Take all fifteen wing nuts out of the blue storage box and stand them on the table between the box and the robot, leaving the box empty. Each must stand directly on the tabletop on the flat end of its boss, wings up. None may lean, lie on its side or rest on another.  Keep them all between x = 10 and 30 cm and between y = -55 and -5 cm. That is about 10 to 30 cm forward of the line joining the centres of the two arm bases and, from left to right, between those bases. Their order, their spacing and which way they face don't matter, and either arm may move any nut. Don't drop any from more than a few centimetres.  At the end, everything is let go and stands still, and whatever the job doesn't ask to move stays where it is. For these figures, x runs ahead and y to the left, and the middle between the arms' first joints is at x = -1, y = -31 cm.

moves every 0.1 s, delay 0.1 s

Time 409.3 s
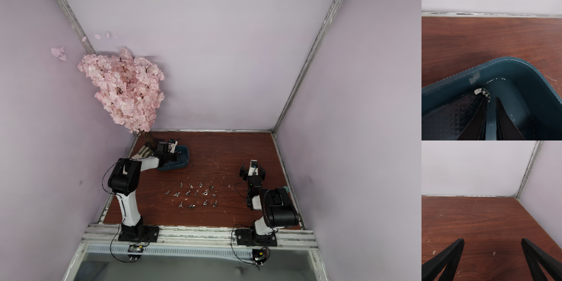C551 R563705366516522596599493485093 L440725401534569563593483468014

L496505501
L496506501
L496506500
L496506500
L496506500
L496506500
L496506500
L496506500
L496505500
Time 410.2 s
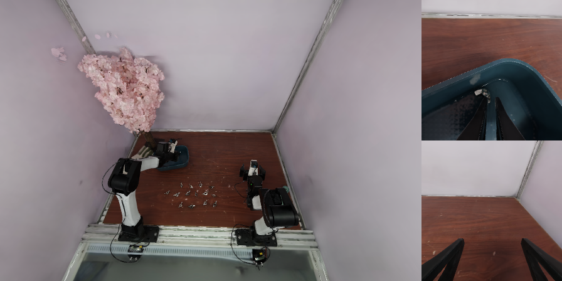C551 R563705366516522596599493485093 L440725402534569564594483469014

L497504500
L498502500
hold
hold
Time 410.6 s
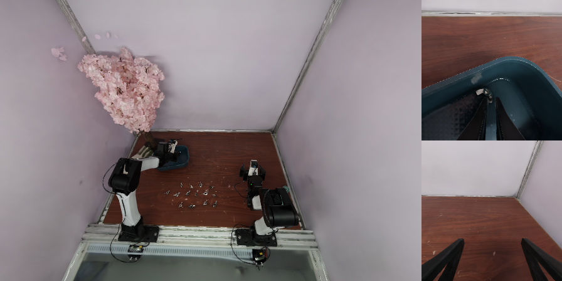C551 R563705366516522596599493485093 L439726402533570564594484469014

L499502500
L499503500
L498504501
L498504501
L499505502
L499506502
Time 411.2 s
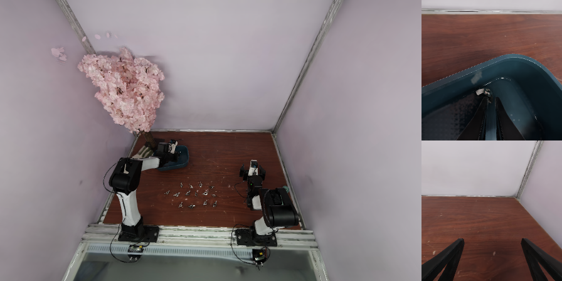C551 R563705366516522596599493485093 L439727402532570563594485469014

L499506503
L499505503
L500504503
L500503504
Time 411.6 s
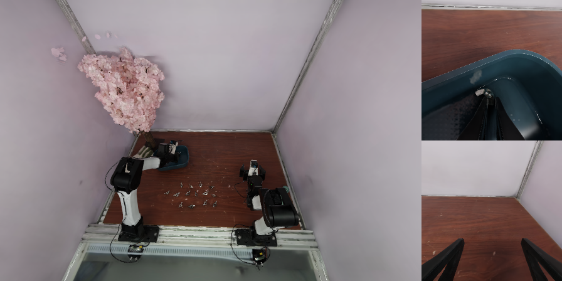C551 R563705366516522596599493485093 L439730402532571563594485469014

L500501503
L499500502
hold
hold
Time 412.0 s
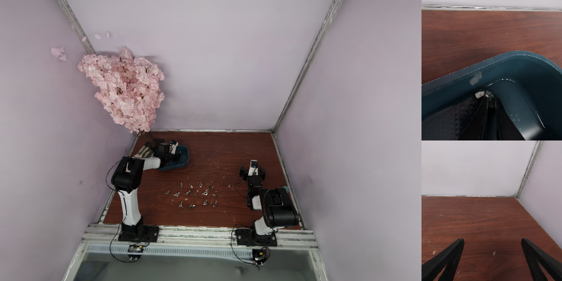C551 R563705366516522596599493485093 L439730403532570563594485469014

L499501500500500500486
L499501500500500500486
L499500500500500500492
L499501500500500500492
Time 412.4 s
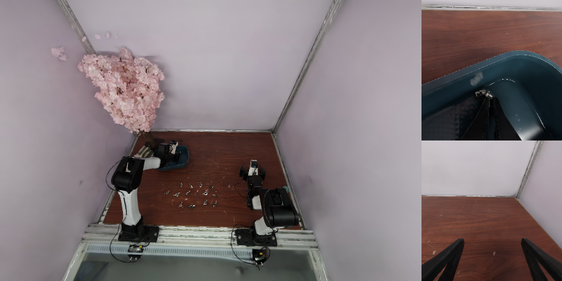C551 R563705366516522596599493485093 L439730403532570563594485469009

L499500500500499500492
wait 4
L500495500
L500489500
L500481500
L500473500
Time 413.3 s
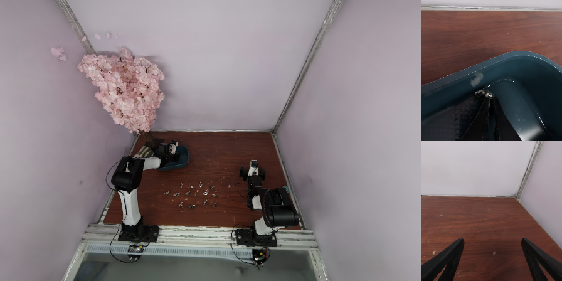C551 R563705366516522596599493485093 L439730403532570563594485469009

L500464499
L500456499
L500451495
L500451491500501500492
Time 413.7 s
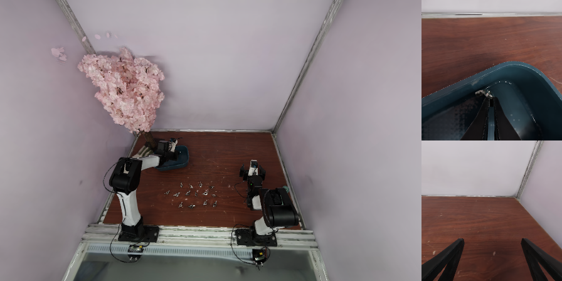C551 R563705366516522596599493485093 L439722404532570564594485469009

L500459479497502501492
L500465471495503502492
L501472464494503504492
L501477459493504505492
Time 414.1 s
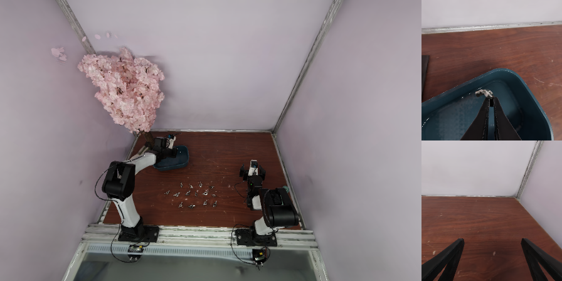C551 R563705366516522596599493485093 L439710400532571563594486468009

L500484455492504506492
L499489452490504506492
L497491451489504507492
L497491451489504508492
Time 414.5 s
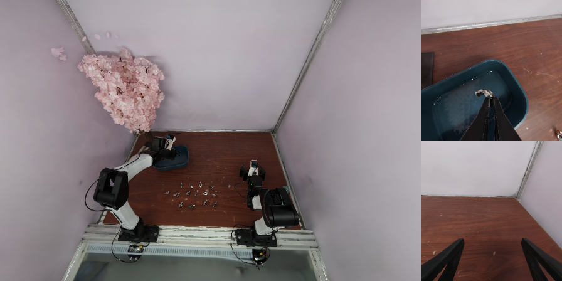C551 R563705366516522596599493485093 L440704389531575558593488466009

L497492450489505509492
L497494449489505509492
L495497448489505510492
L494500447488505511492
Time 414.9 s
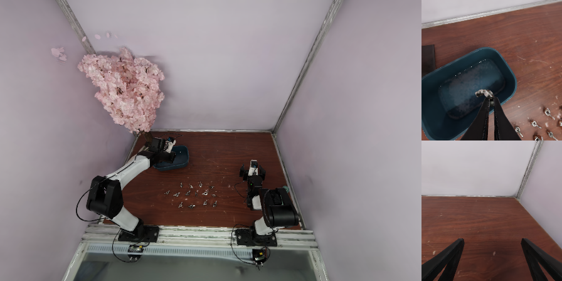C551 R563705366516522596599493485093 L440700378528581552592493462009

L494502447487505513492
L493503447487505514492
L492504446487505515492
L491503447487505516492
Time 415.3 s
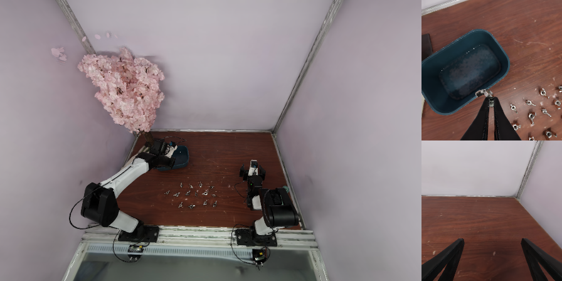C551 R563705366516522596599493485093 L441699366521588543590500457009

L490506447487505518492
L489508447486505519492
L487510448487505521492
L485509449488504521492
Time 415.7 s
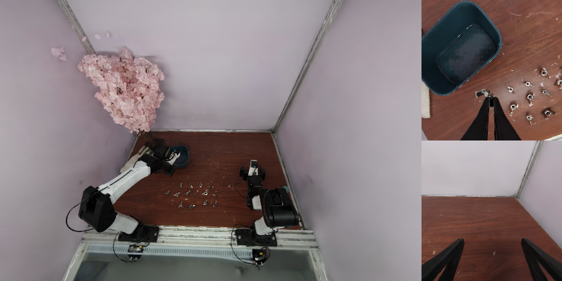C551 R563705366516522596599493485093 L442701354509594533586509450009

L484509450489504522492
L483511450489504523492
L481514451489503525492
L480516452489503526492
